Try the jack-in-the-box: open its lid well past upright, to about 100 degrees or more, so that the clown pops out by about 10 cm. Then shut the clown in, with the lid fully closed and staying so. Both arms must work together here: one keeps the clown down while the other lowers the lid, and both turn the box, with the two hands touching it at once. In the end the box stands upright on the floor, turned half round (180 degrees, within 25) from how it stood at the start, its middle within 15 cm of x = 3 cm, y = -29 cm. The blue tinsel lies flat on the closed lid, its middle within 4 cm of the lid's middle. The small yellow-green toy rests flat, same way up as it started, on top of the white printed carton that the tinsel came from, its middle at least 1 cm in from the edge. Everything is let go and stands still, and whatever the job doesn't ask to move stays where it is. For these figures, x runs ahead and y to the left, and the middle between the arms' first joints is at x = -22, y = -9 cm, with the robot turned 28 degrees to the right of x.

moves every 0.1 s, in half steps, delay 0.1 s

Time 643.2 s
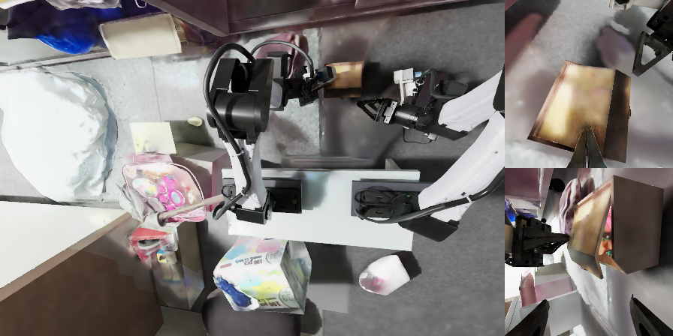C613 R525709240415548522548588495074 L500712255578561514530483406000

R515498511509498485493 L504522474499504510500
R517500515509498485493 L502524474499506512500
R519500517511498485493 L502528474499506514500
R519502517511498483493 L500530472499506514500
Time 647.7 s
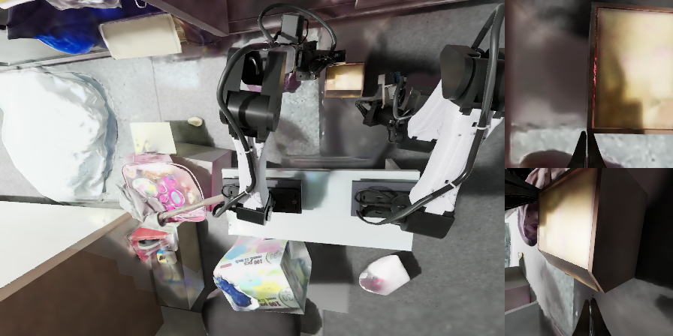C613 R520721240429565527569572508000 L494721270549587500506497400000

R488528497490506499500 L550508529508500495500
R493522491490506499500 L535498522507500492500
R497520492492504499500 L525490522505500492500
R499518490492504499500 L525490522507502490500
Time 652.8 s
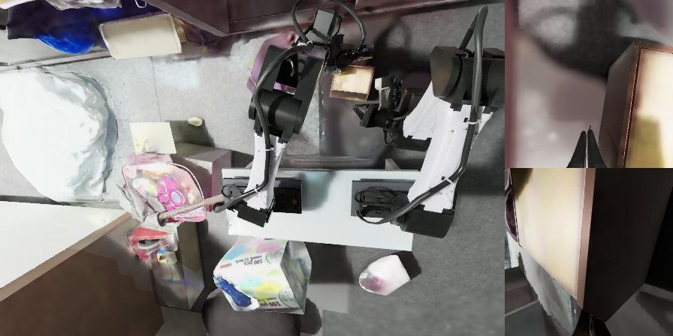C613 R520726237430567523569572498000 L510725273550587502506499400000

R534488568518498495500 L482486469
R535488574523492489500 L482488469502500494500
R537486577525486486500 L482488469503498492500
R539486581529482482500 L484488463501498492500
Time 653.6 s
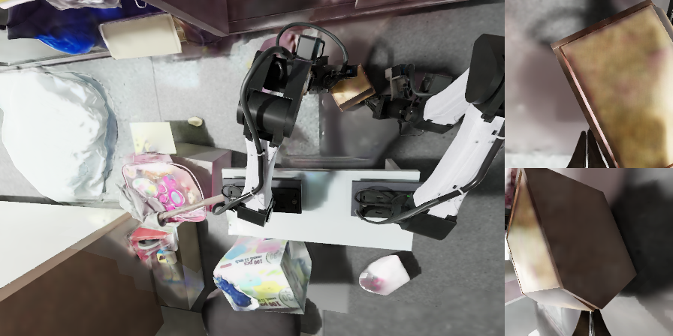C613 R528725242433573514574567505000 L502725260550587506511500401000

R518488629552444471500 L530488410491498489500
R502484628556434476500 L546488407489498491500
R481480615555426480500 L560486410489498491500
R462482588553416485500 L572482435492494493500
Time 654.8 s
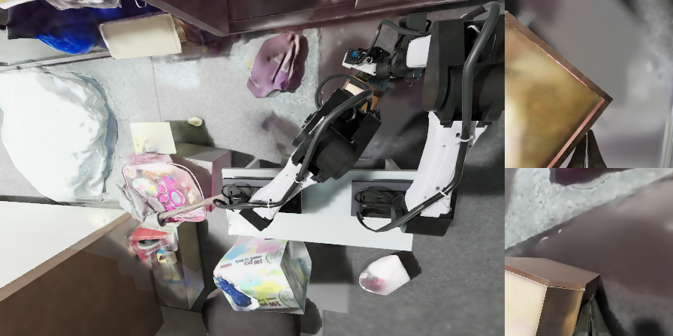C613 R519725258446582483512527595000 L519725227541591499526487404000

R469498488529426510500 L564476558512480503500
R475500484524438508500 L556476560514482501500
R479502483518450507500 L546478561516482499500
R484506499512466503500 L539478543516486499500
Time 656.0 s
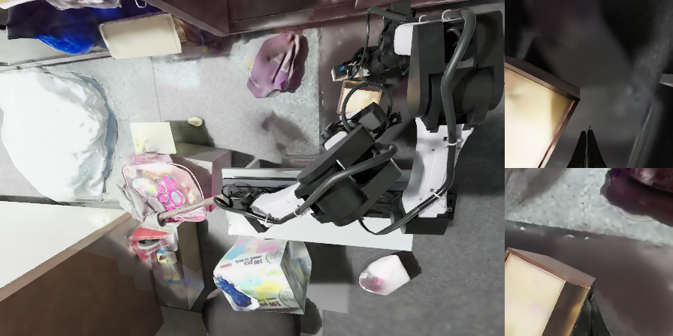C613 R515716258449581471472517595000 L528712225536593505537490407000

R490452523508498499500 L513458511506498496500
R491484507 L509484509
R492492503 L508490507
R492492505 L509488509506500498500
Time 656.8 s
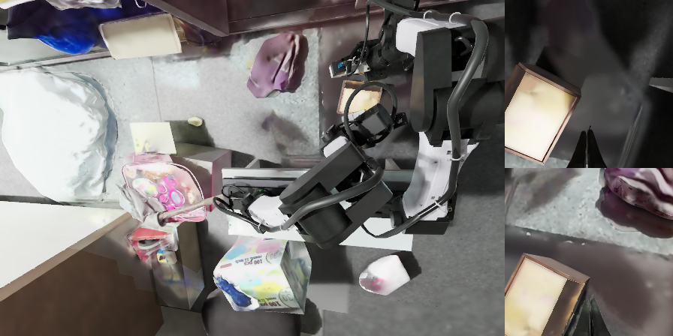C613 R513708260450582472471514595000 L529705226536593507538492408000

R501492510 L502498502
R499494508
R500498504
hold
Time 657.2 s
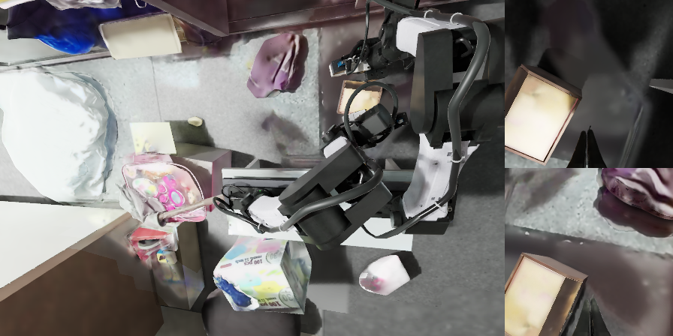C613 R513707261450582473471513595000 L529705226537593507538492408000

hold
R502486504 L478488503500498500500
R505474508502500502500 L456476505
R515448515506500502500 L416472523500482498517
R527428520508502503500 L389478543500466498517
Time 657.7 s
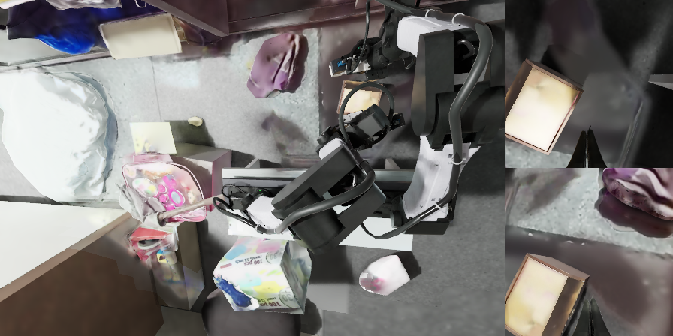C613 R513705261450582473471514595000 L525702226536593509539493408003

R565424516506502500500 L382498564500446496540
R603432513504506500500 L389514579502432496535
R640452501502510500500 L379518578504418496525
R657462494504512500500 L358526563500406498509
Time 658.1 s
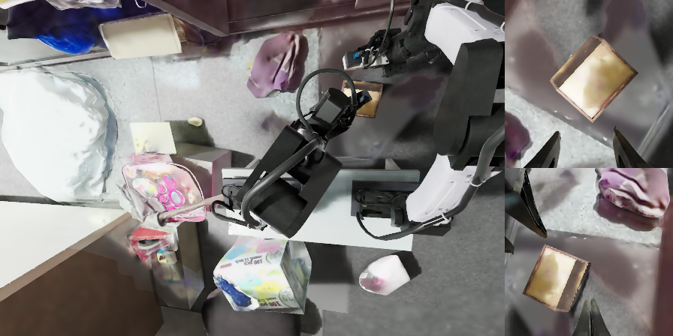C613 R526690263448582475478515596000 L505699242534590527568497426054

R650472480502524500500 L337530542496402500500
R638478467500534498500 L331528537498402498500
R617486459494550498500 L328524527500406500500
R605492459490562497500 L325522515500406500500
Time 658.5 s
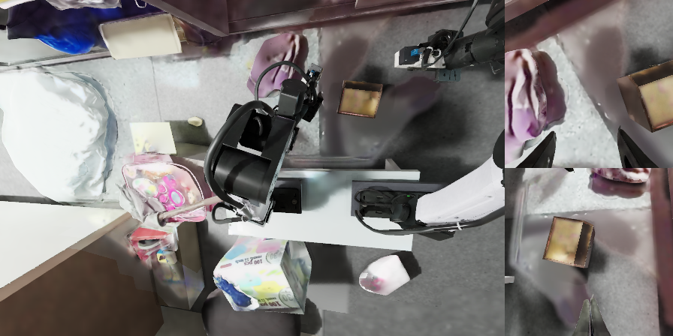C613 R548685261445582485495515599000 L483700251520588544593497463057

R597500464488578497500 L326522495500408500500
R592502466486590497500 L327522483500408500500
R588502466484598499500 L328522463500408500500
R584500467482604503500 L331522451500408502500
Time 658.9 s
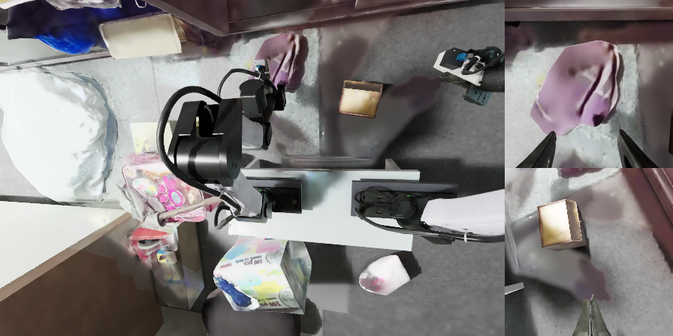C613 R567685255448585508541517589000 L451700255492585553599498517057

R584502471482608505500 L334522431500408502500
R584502473484612505500 L335522419500408502500
R563502482486592507500 L338524409502410504500
R543502489487572509500 L342526408502412504500
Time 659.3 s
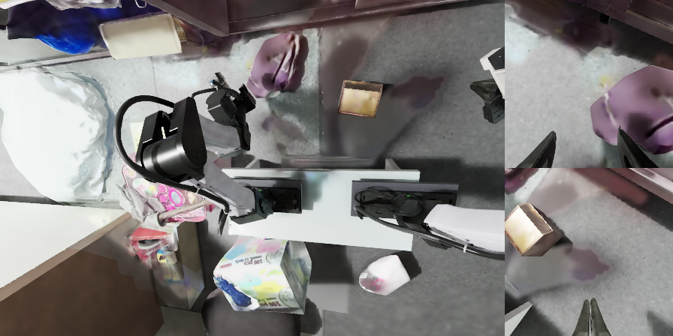C613 R580684252459587527579518559000 L426701247469582547583499556057

R522506495491544507500 L346536410502416504500
R510508495493528508500 L343540420504418506500
R507506492496516506500 L349556420504424506500
R505506492496510504500 L357566419502428506500
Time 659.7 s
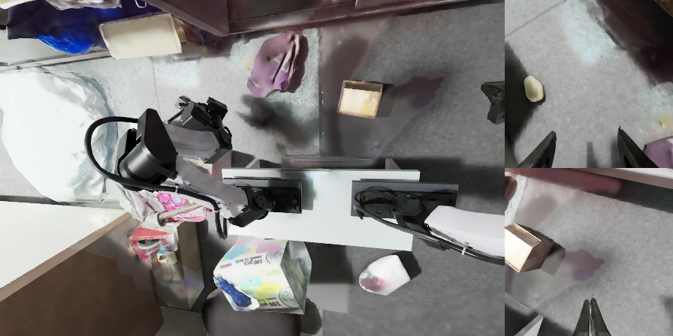C613 R584684252464587533589522539000 L399704235448580531551500586057

R502506494498506502500 L367582411500432504500
R502506494 L372588407498432504500
R502506494 L420566431498452502500
R502506494 L467540456498472500500
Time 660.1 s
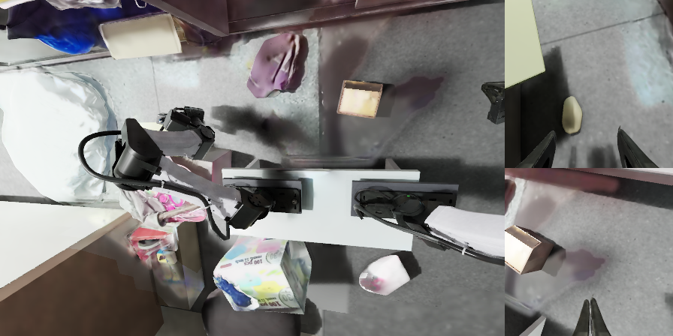C613 R584684252464587533590523537000 L376714224437577512519500598057

R500506494 L500526474498486498500
R498506496 L505526482498490496500
R498504498 L507526484498492496500
R498504498 L507526484498492496500
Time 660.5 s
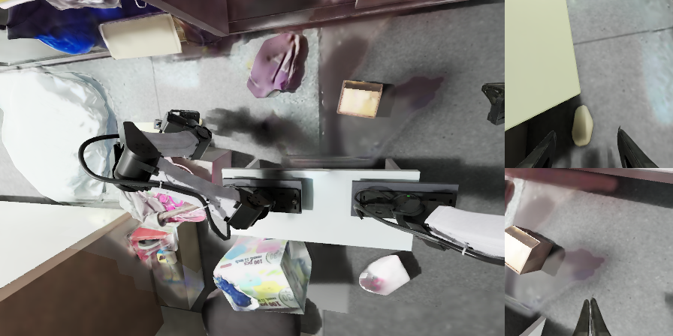C613 R584685252465587533590523536000 L373716222436576508512500599057

L509522487496494496500
L505512492
L498502498
hold
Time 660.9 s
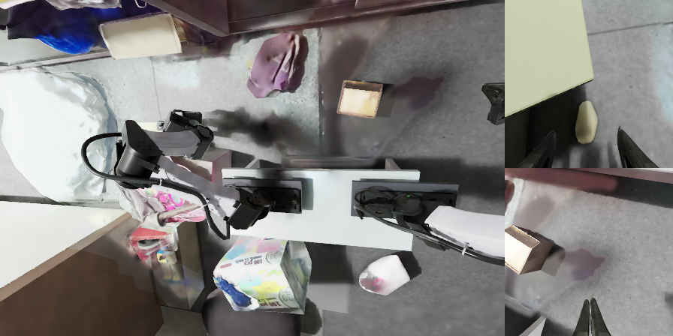C613 R584685252465587533590523536000 L374718220437577505510501600057

hold
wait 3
L512510499500502502500
L522522495500502506500
L539538490497500516500
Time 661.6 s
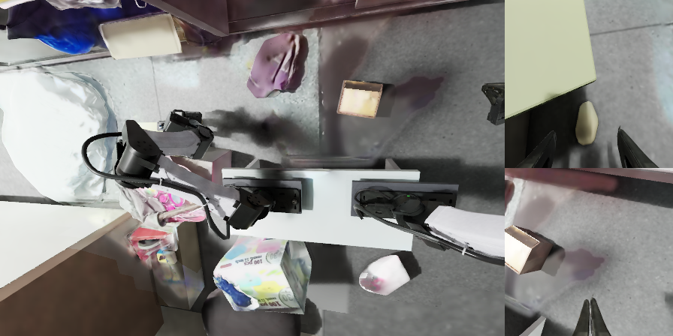C613 R584685252465587533590523536000 L374719220436577505509501600057

L555552490495500522500
L547552489496498526500
L525544486498494528500
L490534493502492526500
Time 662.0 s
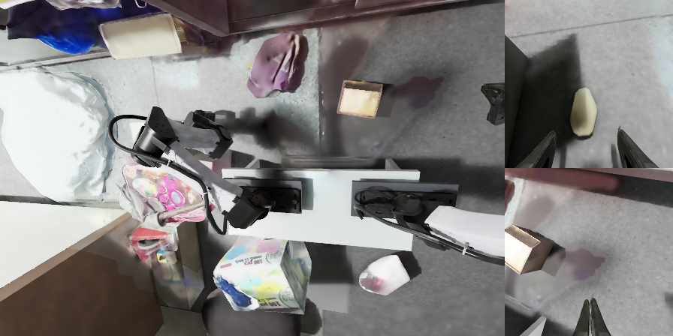C613 R584685252464587533590523536000 L380728219425566507510501600057

L476528498503492520500
L478520501501494512500
L480514501501496508500
L480510501
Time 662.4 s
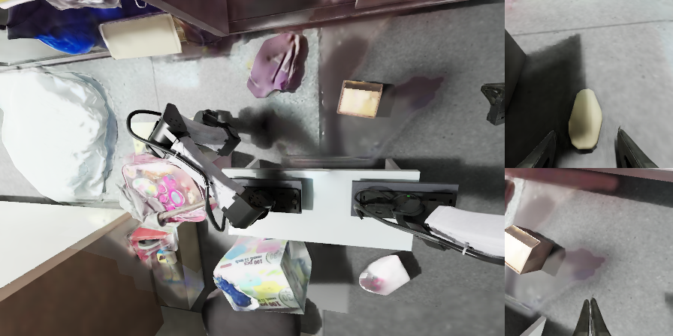C613 R584685252464587533590523536000 L377733220420559505506501600057

L484510501
L486510497
L490510493
L492512493
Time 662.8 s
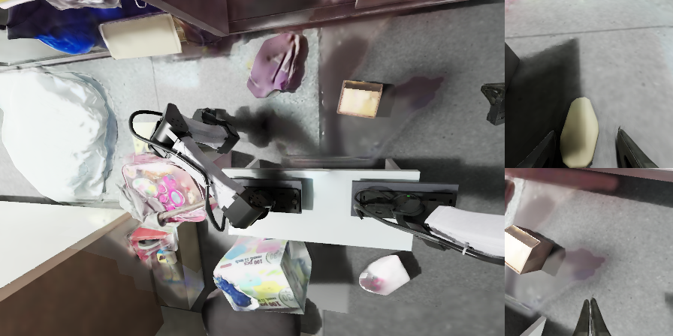C613 R584685252464587533590523536000 L374735221418557505505499600057

L492514493
L494514496
L498510498496504498500
L502508498496506496500
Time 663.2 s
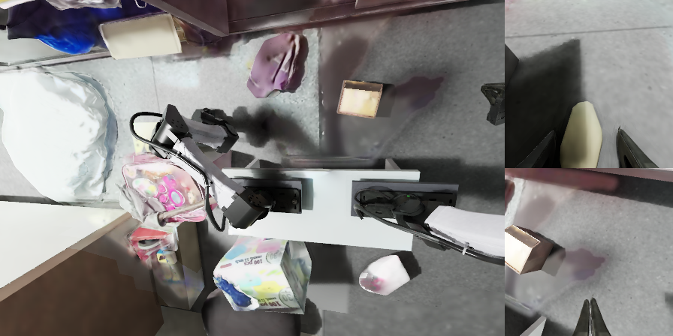C613 R584685252464587533590523536000 L373736221418557504504499600057

L504508496496506496495
L506508496496504496495
L506508498498504496492
L506508498498504496492
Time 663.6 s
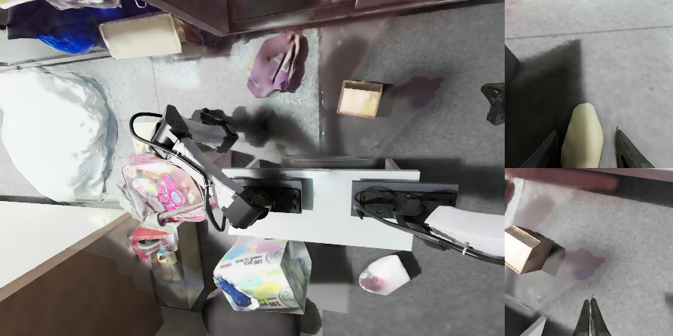C613 R584685252464587533590523536000 L372736220418557503504500600050

L506508500498506496492
L506506500498504496492
L508506503500504496492
L508506505500504496492
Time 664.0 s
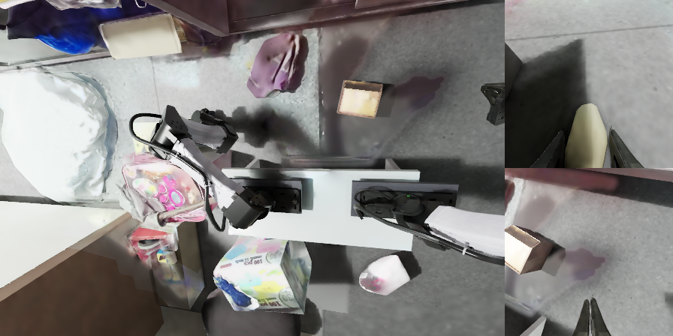C613 R584685252464587533590523536000 L372736219418557503504502600039

L508506507502504496492
L508506507502504496492
L508506507502504496495
L508506507502504496495
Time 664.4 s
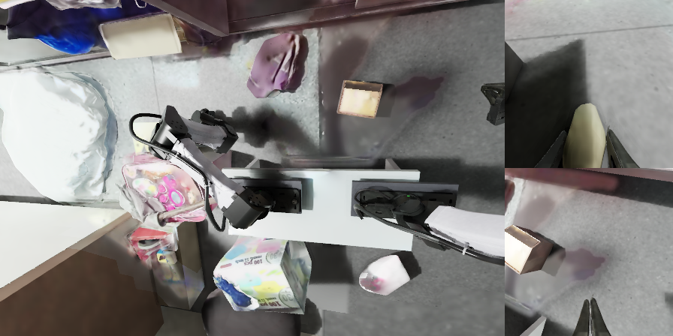C613 R584685252464587533590523536000 L372736219418557502504502600036

L508506507502504496506
L508506507502504496500
L508506505502504496500
L506506504
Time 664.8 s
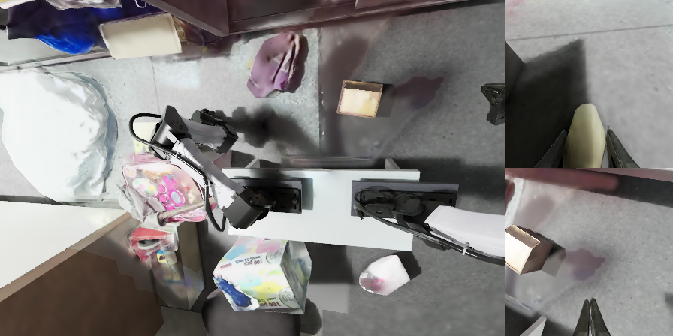C613 R584685252464587533590523536000 L372736219418557502504502600036

L508506505
L508506507502504496500
L508506507502504496500
L508506507502504496500
L513494509502506496500
L521482513502506496500
L526448532502506498500
L531414550502506500500
L511360581509502509500
L483314601515496519500
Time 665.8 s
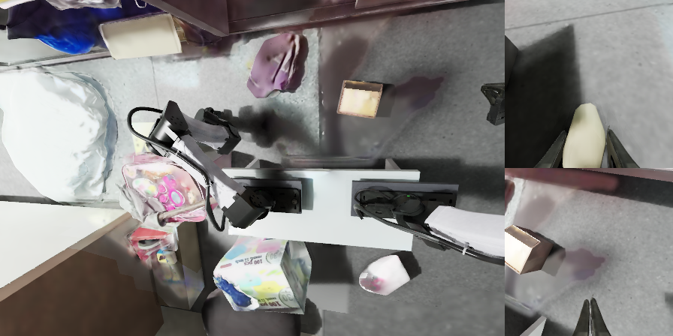C613 R584685252464587533590523536000 L381733222423564506512505599036

L468286584517488523500
L468278556517484523500
L469282522515480521500
L472288504511480519500
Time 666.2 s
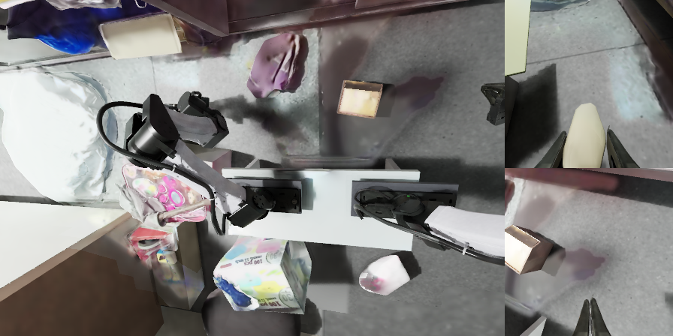C613 R584685252464587533590523536000 L381705235423563510513501599036

L469302478511474519500
L469314454509470521500
L466340406507458518500
L463358367505446516500
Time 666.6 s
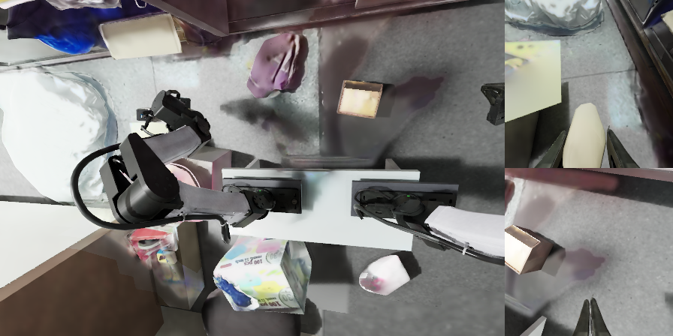C613 R584685252464587533590523536000 L379678232422562505506500600036

L462370341503438516500
L466374337505436518500
L475382332503432520500
L485390329501432520500
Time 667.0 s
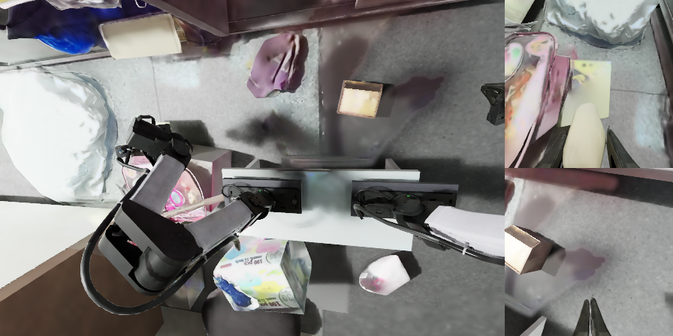C613 R584685252464587533590523536000 L375662208424563482478501597036

L495398323499430518500
L500400322499428520500
L504400322499426522500
L503396324496426524500
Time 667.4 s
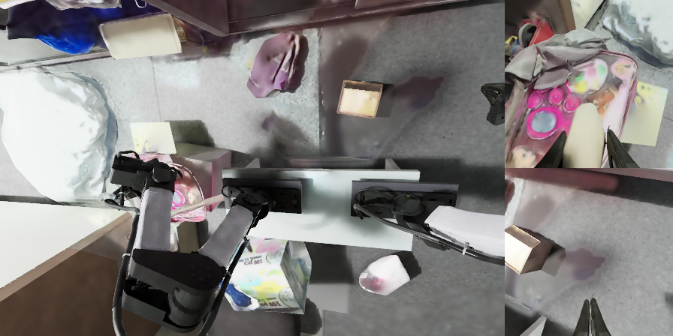C613 R584685252464587533590523536000 L378652176440564453442505581036

L513402326494426524500
L523406327491426521500
L539416332489426519500
L551420335489426519500
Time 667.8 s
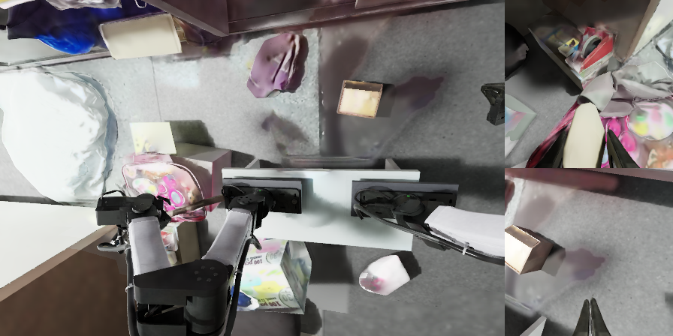C613 R584685252464587533590523536000 L383645149462564434416506553036

L568428342487426519500
L580434347485426517500
L598446356483426513500
L609452361481426511500
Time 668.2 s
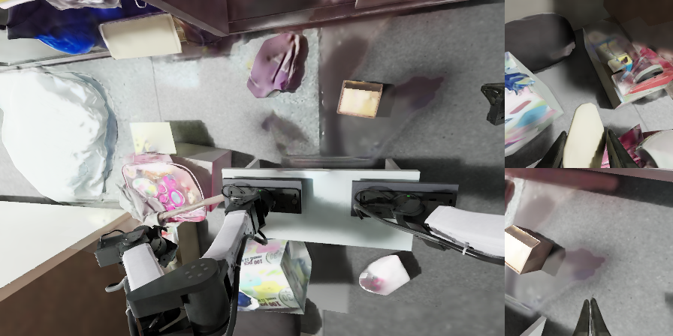C613 R584685252464587533590523536000 L395641128486564425403505523036

L621464372481426509500
L628474382484428505500
L633478394484430503500
L635480403482430503500
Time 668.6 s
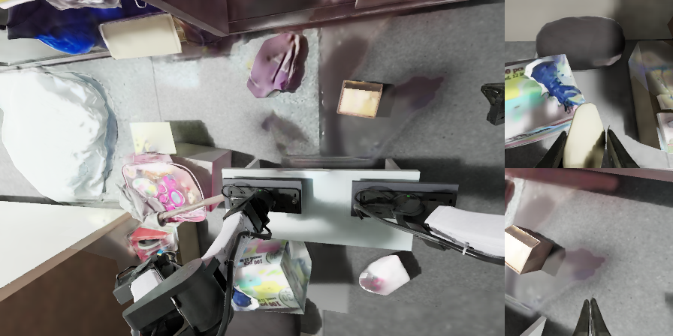C613 R584685252464587533590523536000 L415642108516564425401505484036

L641484425482430501500
L648488445482432499500
L653494486480432499500
L659500520478432497500
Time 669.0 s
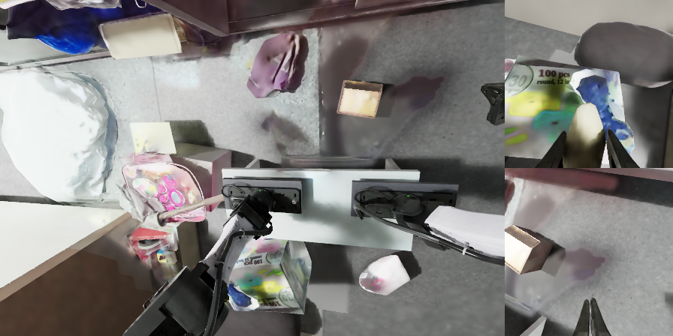C613 R584685252464587533590523536000 L438645098541564435413505450036

L612498527480452495500
L563480514480472497500
L524464498478486497500
L520464495480490495500
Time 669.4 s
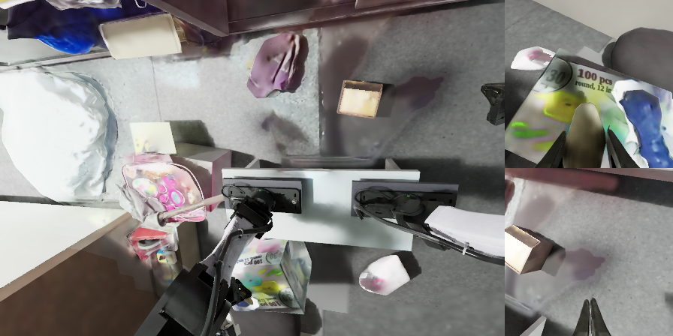C613 R584685252464587533590523536000 L453649101554564445426505433036

L520468495482492495500
L520468495482492493500
L516474495486494493500
L510482497490496495500
